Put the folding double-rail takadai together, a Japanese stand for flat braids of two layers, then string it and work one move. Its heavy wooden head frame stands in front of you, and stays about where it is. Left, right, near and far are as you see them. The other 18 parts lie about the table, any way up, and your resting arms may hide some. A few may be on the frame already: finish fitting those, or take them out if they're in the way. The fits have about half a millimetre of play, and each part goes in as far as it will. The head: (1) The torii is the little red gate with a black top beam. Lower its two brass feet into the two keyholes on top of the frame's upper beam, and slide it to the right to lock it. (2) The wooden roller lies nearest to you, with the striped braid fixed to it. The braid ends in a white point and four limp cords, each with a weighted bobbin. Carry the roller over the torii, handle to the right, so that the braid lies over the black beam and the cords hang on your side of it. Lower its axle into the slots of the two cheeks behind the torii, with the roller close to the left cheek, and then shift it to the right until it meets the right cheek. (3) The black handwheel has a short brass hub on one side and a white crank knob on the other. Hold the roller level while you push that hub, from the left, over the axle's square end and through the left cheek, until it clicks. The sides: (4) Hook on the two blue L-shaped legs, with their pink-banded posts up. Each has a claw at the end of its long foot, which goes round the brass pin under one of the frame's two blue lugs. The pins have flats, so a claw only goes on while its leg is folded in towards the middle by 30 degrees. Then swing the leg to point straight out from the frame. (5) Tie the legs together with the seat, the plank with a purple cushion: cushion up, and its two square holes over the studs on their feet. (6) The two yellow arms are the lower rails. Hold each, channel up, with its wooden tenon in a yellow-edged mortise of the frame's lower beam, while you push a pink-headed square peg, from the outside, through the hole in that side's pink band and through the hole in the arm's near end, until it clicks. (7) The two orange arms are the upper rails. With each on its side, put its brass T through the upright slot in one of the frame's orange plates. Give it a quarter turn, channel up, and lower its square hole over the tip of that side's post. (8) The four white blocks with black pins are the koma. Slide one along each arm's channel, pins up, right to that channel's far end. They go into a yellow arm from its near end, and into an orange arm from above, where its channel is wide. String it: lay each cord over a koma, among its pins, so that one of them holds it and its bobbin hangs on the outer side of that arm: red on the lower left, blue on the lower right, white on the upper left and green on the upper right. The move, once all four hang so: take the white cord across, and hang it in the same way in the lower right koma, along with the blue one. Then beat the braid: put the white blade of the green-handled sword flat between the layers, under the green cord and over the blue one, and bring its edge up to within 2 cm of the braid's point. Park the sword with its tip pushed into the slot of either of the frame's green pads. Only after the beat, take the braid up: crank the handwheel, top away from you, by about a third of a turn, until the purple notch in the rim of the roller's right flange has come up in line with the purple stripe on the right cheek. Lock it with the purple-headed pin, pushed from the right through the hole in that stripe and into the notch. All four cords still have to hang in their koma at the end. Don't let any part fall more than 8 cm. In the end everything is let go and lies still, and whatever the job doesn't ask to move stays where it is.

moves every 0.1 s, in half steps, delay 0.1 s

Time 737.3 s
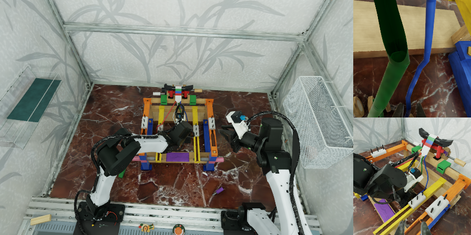C555 R542668356432537563568500573016 L513733392531565569595474483012

L493514504500500506495
L492514503500500506495
L492516503497500506495
L492516503497500506500
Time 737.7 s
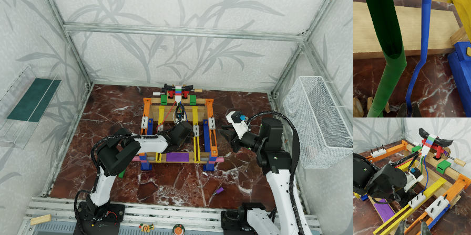C555 R542668356432537563568500573016 L513733392531565569595473482005

L492516503497500506500
L492516503499498507500
L492516503499498507507
L490516501499500507500
